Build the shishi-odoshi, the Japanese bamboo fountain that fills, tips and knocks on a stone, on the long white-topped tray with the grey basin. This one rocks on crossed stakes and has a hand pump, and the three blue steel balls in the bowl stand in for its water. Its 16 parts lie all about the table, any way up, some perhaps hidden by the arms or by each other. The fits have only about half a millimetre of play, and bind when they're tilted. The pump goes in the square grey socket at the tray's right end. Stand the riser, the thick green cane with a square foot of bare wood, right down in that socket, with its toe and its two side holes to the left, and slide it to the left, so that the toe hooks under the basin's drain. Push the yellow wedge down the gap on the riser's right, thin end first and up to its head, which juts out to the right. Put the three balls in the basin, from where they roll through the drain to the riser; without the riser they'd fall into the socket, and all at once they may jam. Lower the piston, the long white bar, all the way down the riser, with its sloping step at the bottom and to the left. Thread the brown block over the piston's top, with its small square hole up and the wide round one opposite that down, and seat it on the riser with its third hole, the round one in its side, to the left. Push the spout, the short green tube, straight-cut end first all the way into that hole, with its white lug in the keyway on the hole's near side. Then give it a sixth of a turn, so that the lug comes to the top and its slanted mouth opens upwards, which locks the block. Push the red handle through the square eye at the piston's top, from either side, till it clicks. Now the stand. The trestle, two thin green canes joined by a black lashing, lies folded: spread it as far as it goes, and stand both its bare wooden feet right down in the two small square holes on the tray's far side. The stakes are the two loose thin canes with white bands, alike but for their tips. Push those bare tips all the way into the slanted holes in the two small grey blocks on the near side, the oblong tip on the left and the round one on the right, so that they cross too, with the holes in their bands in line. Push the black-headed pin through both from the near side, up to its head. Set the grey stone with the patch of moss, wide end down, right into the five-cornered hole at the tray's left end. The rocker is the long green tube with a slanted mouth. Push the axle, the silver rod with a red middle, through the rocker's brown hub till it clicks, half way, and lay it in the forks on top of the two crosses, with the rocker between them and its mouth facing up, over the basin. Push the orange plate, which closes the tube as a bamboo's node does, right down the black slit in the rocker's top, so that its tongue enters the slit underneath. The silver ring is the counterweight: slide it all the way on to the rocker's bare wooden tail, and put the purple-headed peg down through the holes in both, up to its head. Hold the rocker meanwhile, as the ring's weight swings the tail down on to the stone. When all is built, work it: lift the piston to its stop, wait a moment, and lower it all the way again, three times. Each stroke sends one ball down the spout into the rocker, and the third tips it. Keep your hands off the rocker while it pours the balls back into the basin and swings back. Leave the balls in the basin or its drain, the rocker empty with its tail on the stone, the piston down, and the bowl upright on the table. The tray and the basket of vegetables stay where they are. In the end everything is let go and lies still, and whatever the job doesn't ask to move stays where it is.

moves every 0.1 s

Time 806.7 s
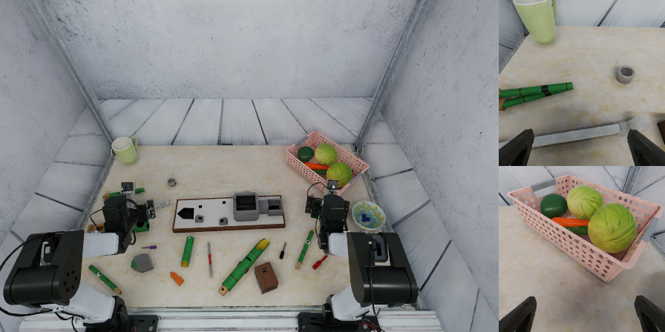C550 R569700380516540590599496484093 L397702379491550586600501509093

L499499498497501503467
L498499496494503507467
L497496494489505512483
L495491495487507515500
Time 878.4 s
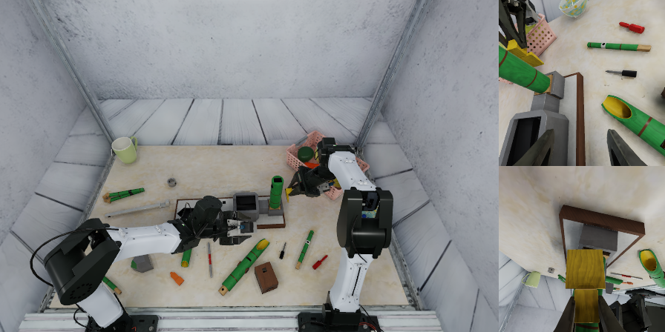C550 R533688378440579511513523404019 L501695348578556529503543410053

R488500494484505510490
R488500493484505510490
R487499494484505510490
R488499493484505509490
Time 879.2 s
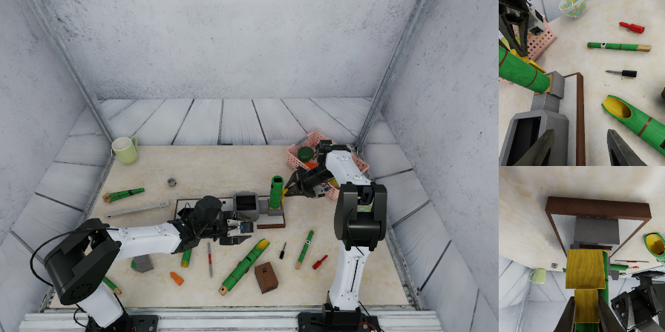C550 R530690378432573504505510401019 L501695348578556529503543410053

R495497493492501503490
R495497493492501503490
R496498493493501502490
R498498494495501502490
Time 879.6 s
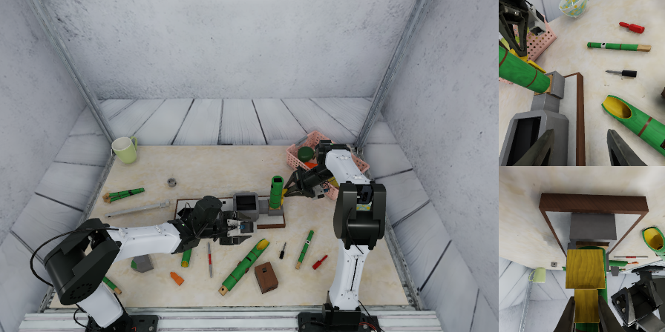C550 R529689378431572501504506400019 L501695348578556529503543410053

R499499496497500501490
R499499498
hold
hold
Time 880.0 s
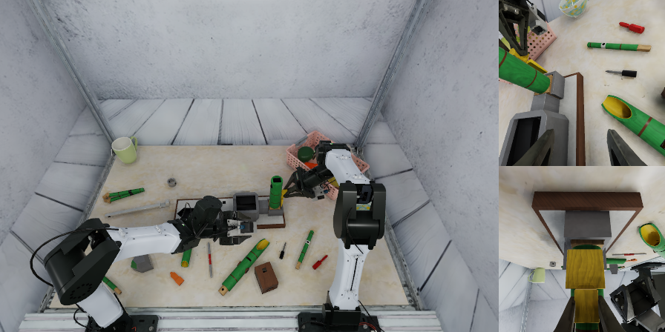C550 R529689377430572500504503400019 L501695348578556529503543410053

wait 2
R500502500
R500503499500500501490
R500505499
R499506498
R499507498
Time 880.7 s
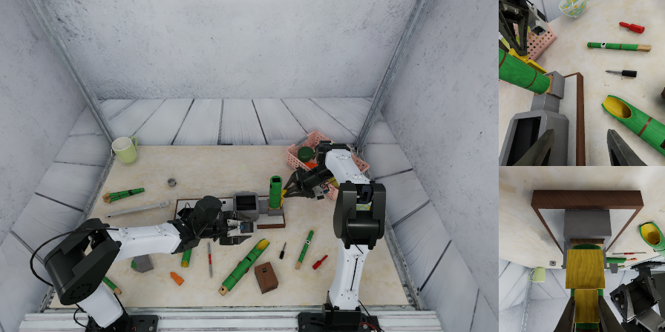C550 R528689377430571499504503400019 L501695348578556529503543410053

R499507498
R500506499
R500506499
R500507499
R500508499
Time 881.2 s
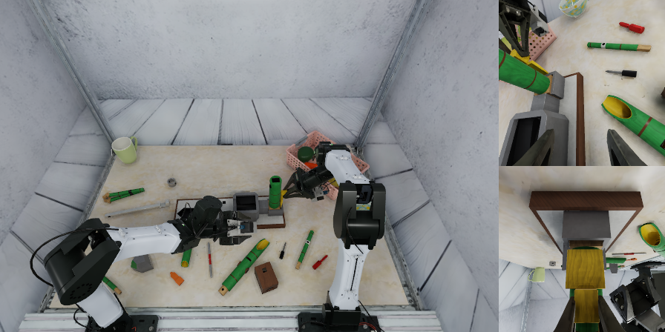C550 R528690376430571499504503400019 L501695348578556529503543410053

R500509499
R501507500
R501506501
R501506501
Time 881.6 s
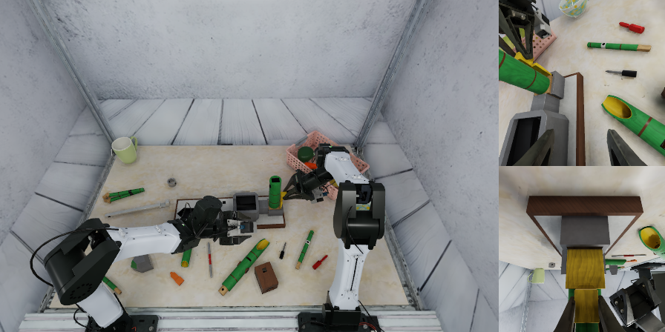C550 R528692376430571499504503400019 L501695348578556529503543410053

R500505501
R500505500
R500504500
R501505500
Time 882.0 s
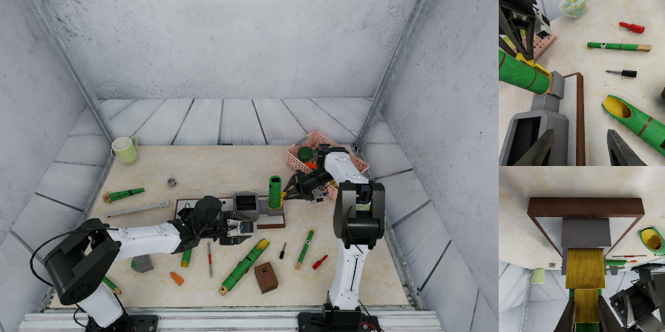C550 R528692376430571500504503400019 L501695348578556529503543410053

R501505500
R501505499
R500505499
R500504499
R500503500
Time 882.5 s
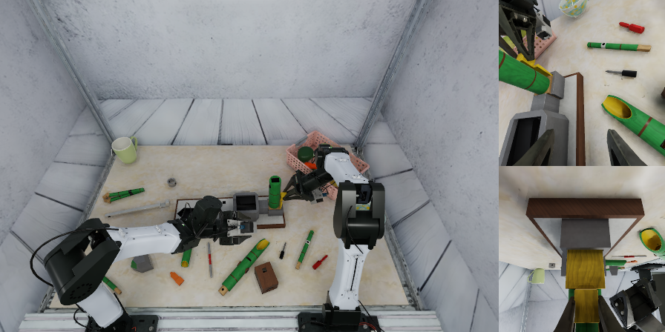C550 R528693376429571499504503400019 L501695348578556529503543410053

R501503500
R501503500
R501503500
R500502500
hold
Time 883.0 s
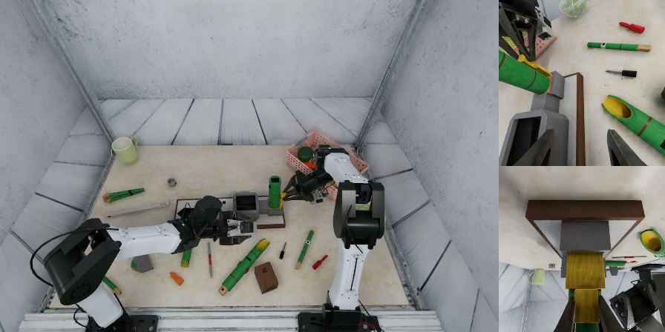C550 R528693376429571499504503400019 L501695348578556529503543410053

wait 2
R501502500500500499490
R500504500
R501506500
R501508500499501498490
R501510500
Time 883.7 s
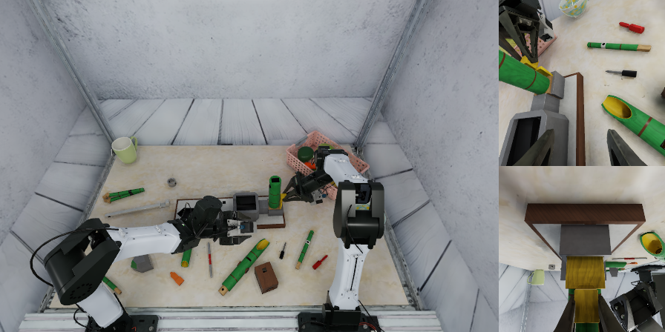C550 R528695376429571499504503400019 L501695348578556529503543410053

R501511500
R502514500
R501516500
R501517501
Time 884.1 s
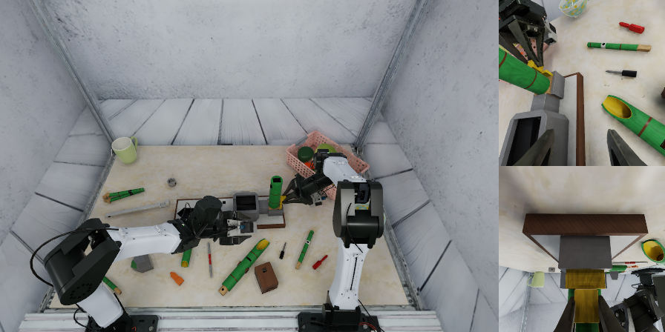C550 R528698376429571500504503400019 L501695348578556529503543410053

R501518501
R502516500
R502513500
R504513498498500496490
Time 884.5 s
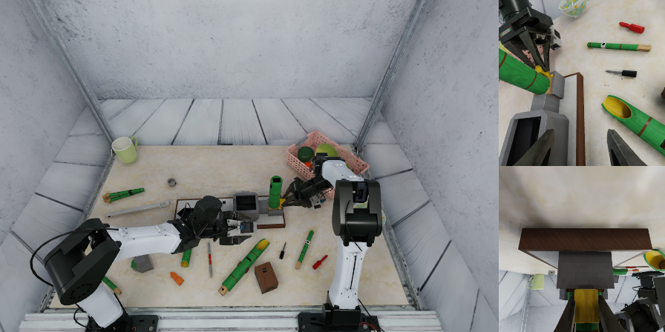C550 R528703376429571500504503400019 L501695348578556529503543410053

R506514497497500494490
R507517496496500493490
R507516496497500493490
R506516496497500494490
R506516496497500494490
R506516496497500494490
R504508498498500496490
R501501501500500499490
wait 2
R501502501
R501502501
R501502501
hold
R501501501500500499514
R501501501500500499514
R501501501500500499512
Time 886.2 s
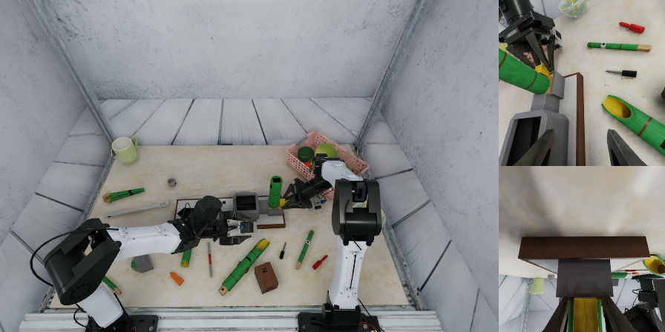C550 R529705376431572499504502400032 L501695348578556529503543410053

R498495501
R497493501
R498493501
R498493501
R498493501
R498494501
R498494501
R498494501
R498494501
R498494501
R498494501
R498494501
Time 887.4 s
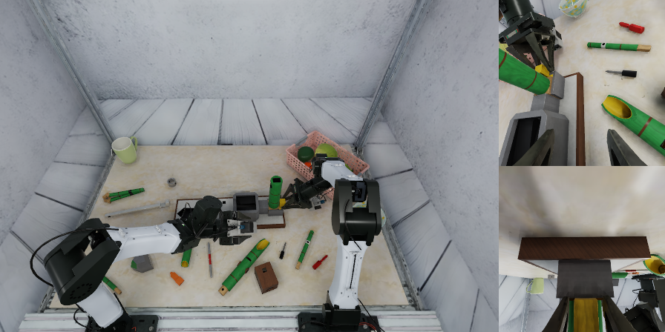C550 R529704376431572499504502400032 L501695348578556529503543410053

R499496500
R501497500
hold
hold
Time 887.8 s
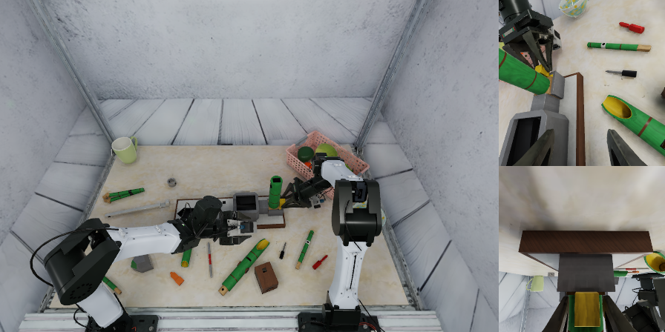C550 R528703376430572499504503400032 L501695348578556529503543410053

R502501500
hold
R508494500
R515487500500500501500
R520481500
R522479498
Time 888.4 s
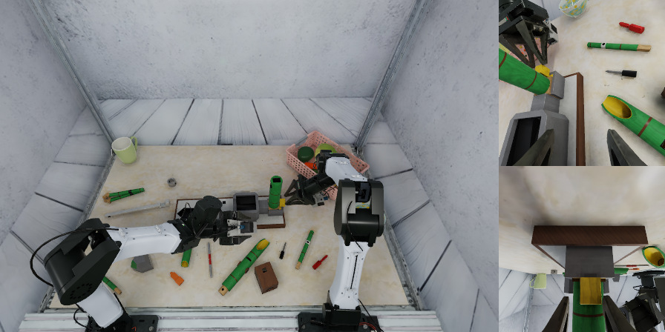C550 R532699378430571501502504400032 L501695348578556529503543410053

R514481486498500498500
R506482476496501496500
R500481464495502491500
R500484456494504487500
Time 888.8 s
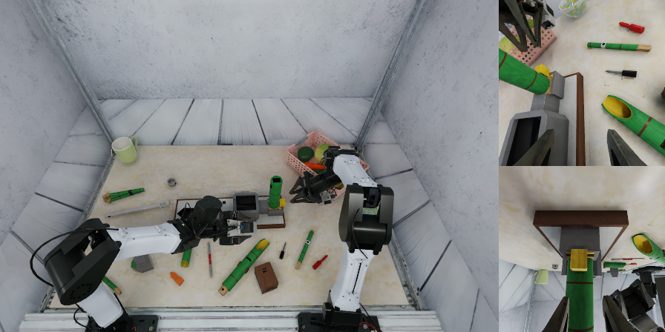C550 R534690373432573504500505400032 L501695348578556529503543410053

R500492460493504486500
R510499466495503483500
R522506472498502481500
R537515479501500479500
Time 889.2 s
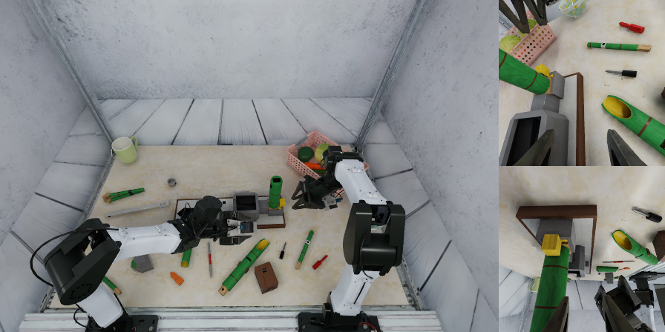C550 R534685364440580506499506400032 L501695348578556529503543410053

R547519486505497479500
R545520494505496481500
R548523498506493481500
R548522500507490480500
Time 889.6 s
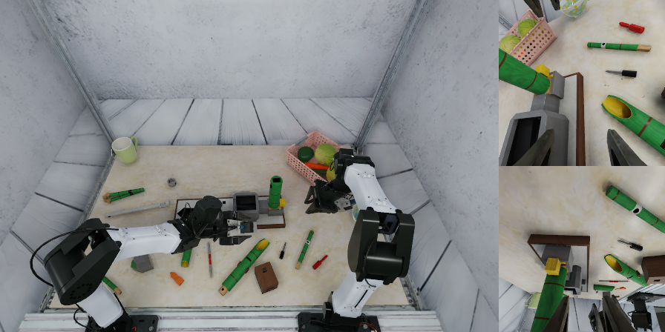C550 R547687361455589510501512401032 L501695348578556529503543410053

R546521500508490481500
R549520501508489480500
R550519501507487479500
R548518502506488480500
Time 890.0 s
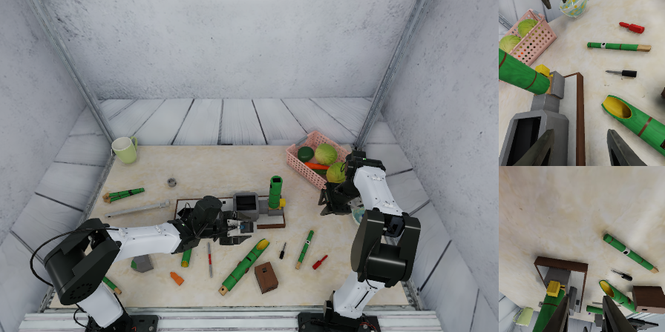C550 R560691361468594514511519402032 L501695348578556529503543410053

R550519502505487479500
R551520501504486479500
R548520501502487480500
R550521501501487479500
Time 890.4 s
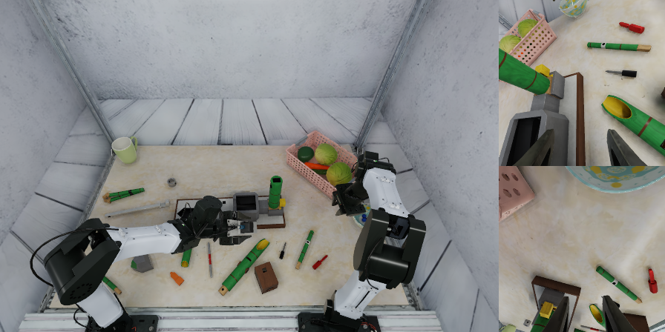C550 R573693362481597518523522405032 L501695348578556529503543410053

R552523501499486478500
R550523501498487479500
R549525500496487480500
R545524500495488482500
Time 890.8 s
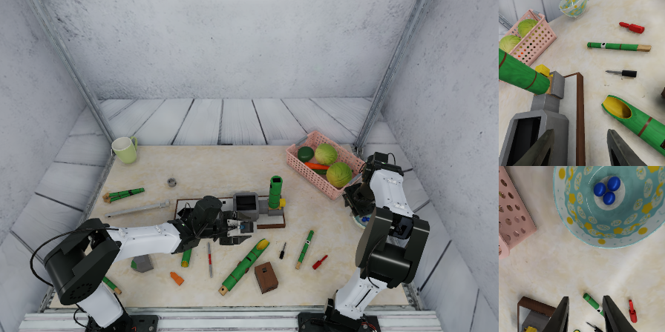C550 R585695362495598519536519409032 L501695348578556529503543410053

R541523500494489483500
R537521500494490485500
R528517501495492488500
R526515502496494490500
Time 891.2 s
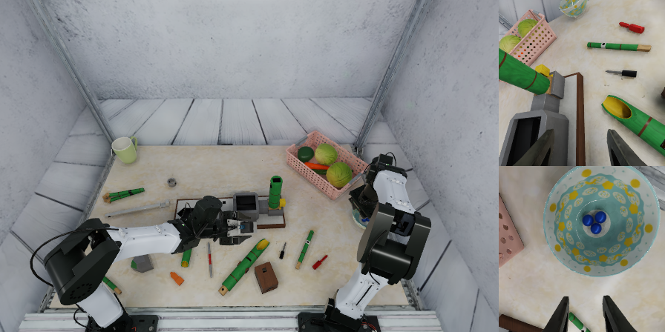C550 R592698362504599516545513411032 L501695348578556529503543410053

R524514502497495490500
R524514503497495491500
R523513503497496491500
R522514502496496492500
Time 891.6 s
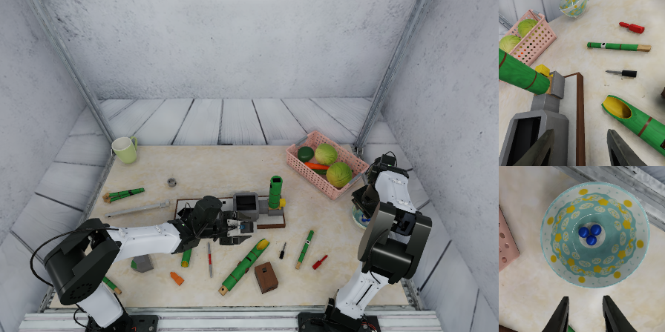C550 R596699362508598516548510413032 L501695348578556529503543410053

R521513502496496492500
R521513502496496492500
R519511503497497492500
R516510503497498493500
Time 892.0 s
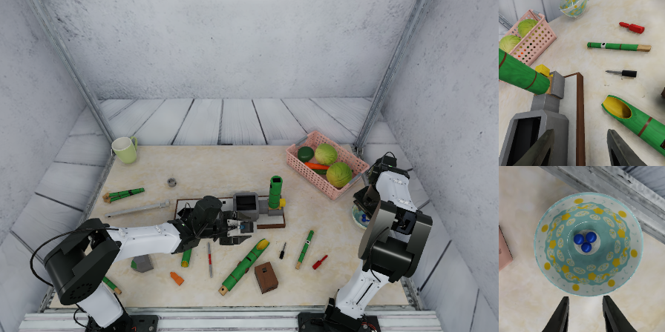C550 R598700362510598515551507414032 L501695348578556529503543410053

R514509503498499494500
R513510503498499495500
R512510503498499495500
R512510502498499496500
